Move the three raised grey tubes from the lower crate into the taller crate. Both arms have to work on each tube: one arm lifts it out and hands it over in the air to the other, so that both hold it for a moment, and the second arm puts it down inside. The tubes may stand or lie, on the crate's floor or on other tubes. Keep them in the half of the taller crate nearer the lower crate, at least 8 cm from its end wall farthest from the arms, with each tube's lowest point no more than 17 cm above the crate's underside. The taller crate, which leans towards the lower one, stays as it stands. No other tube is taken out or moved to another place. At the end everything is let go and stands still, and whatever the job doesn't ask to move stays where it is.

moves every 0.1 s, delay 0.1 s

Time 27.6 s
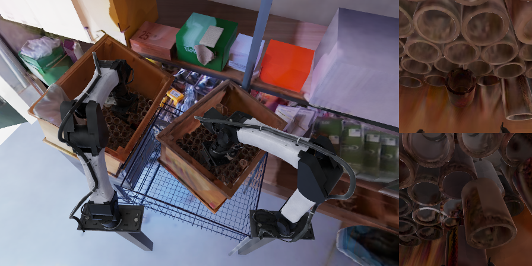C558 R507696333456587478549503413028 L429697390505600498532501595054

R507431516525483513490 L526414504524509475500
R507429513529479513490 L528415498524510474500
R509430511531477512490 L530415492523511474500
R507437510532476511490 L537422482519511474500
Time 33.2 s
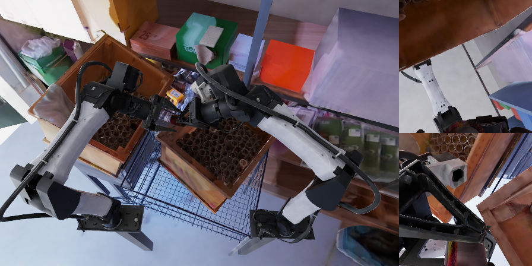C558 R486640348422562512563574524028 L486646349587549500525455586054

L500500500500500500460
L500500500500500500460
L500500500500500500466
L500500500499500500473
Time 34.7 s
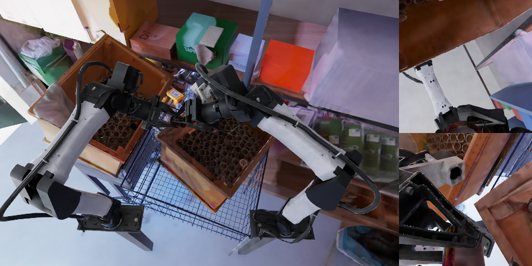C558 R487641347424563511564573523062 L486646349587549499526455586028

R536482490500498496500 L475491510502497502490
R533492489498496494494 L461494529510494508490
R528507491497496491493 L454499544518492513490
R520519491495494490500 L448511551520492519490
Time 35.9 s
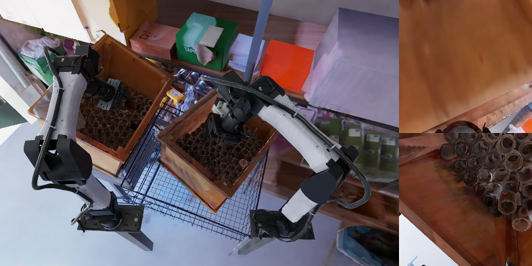C558 R511660340457589487588545514056 L439662378546586524532459586028

R505549493488495483500 L462575510483492531490
R504547492489495484500 L465575503482492530490
R503545490489495484500 L468570499483492529490
R503536489491496487500 L471555496487493525490
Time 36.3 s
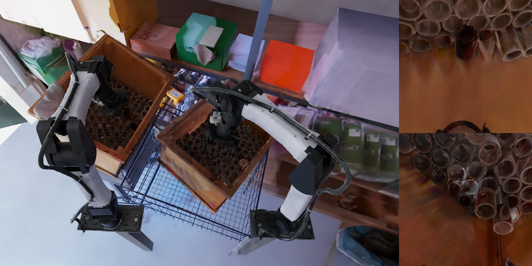C558 R512675339472593476594531513056 L430684381521597510536483592028

R503531490493496489500 L474543495490494522490
R503520491495497492500 L481527496494495516490
R503512492496498495500 L486516497496496511490
R503508493497499497500 L490509497498497508490
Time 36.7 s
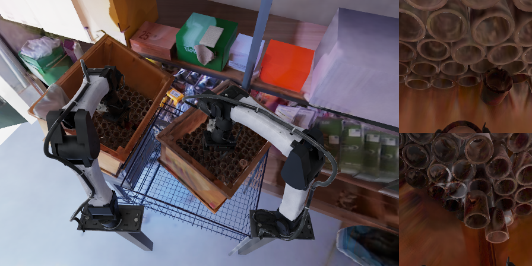C558 R512682338481594471596524514056 L425695380506600500535498594028

R502506494497499498500 L493507498499497506490
R503506493497499497500 L494507498499498505490
R503506493497499498500 L495507498499498505490
R502506494498499498500 L495506498499498504490
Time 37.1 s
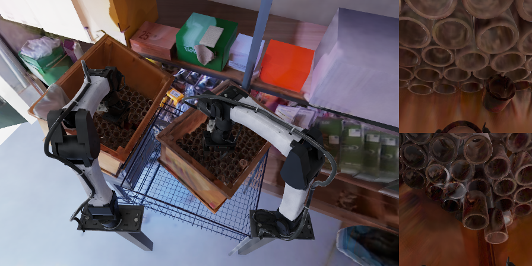C558 R512683338482594470596523515056 L423696380502600500533500594028

R501504496 L497504499499499503490
R500501498 L498502499
hold
hold
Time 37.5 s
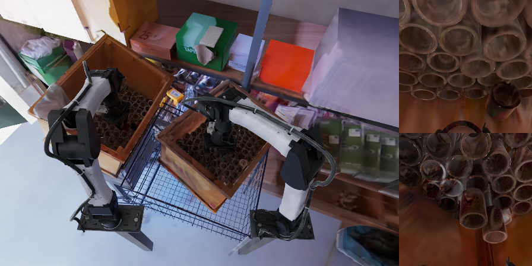C558 R512684337484594469596522515056 L422697380499600499532502595028

hold
hold
R500511498500502498500 L501508500
R500521497500505497500 L502515499
R499525496501506497500 L502519498
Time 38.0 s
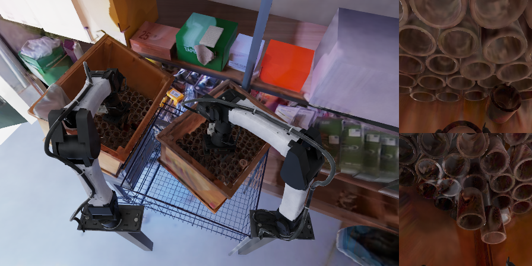C558 R513685336485593468597521515056 L422698380498600499532502595028

R499522497502506498500 L502520498
R498516498502505499500 L502518499
R498511499502504500500 L502517499
R497509500502503501500 L502515499
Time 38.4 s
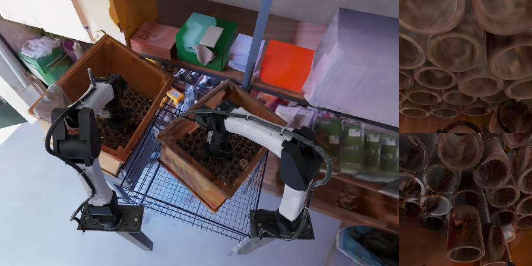C558 R513696334488594468598517511056 L423705380498600499533502594028

R497509500502502501500 L502514499
R497508500502502501500 L502513499
R497507501 L502511499
R497505501 L501509499
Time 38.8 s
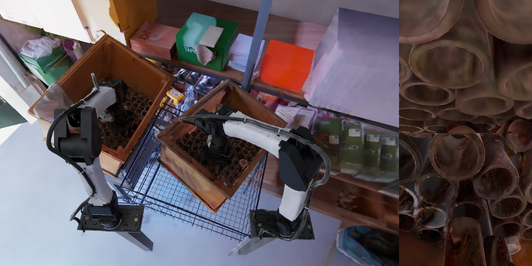C558 R512700333488594468598516511056 L423711379498600499533502594028

R497504501 L501507499
R497502502 L501504500
R498500502 L500503499
R498499503 L499503499
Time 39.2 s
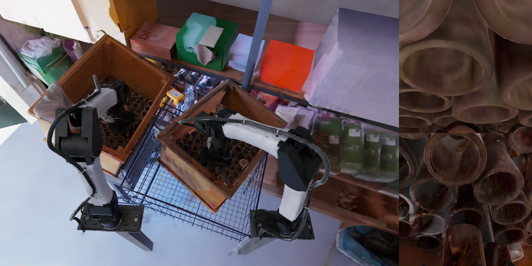C558 R512702333488594468598516510056 L424712379498600499533502594028

R498499503 L499503499
R497498503 L499503499
R498498503 L499503499
R498498502 L499503499
R499498502 L499503498
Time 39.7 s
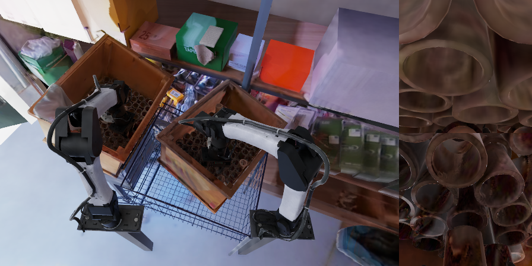C558 R512702333487594469598517510056 L424712379498600499533501594028

R499498501 L500502498
R499498501 L499502498
R499498501 L499502498
R499498500 L499502498
R499498500 L499502498
R499498500 L499502498
R500498501 L499502498
R500498501 L499502498
R500498501 L499502498
R500498500501500501460 L499502498499499500518
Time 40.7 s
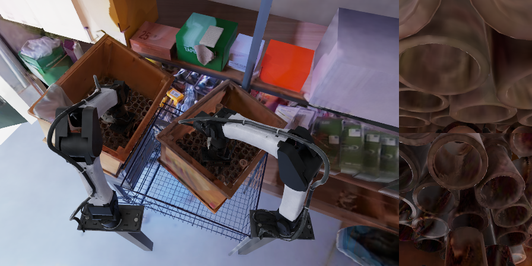C558 R512702333487594469598517509056 L424712379499600499533501594028

R500499500501500501460 L499501498499499500518
R500499500500500500466 L499500498499499500515
R501500499500500500472 L498497500
R502496500500500500472 L498493500
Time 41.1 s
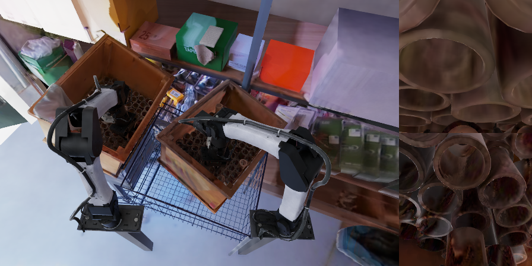C558 R511702334486594470598518509030 L425712379500600499533501594044

R503492500499500499472 L498488500
R503482502 L498480502
R502474506 L498473503
R498467511503500504490 L500459511505500499500
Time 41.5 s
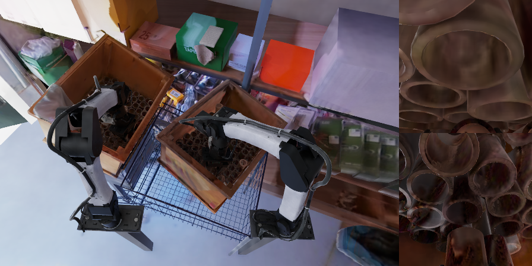C558 R513700332488594468598515509030 L424712377499600495533505594044

R498465512504500505490 L502449515508501497500
R499454513507501509490 L508433516513502490511
R499445515509501512490 L514418515518503483511
R498437513512502516490 L520406513523505476505
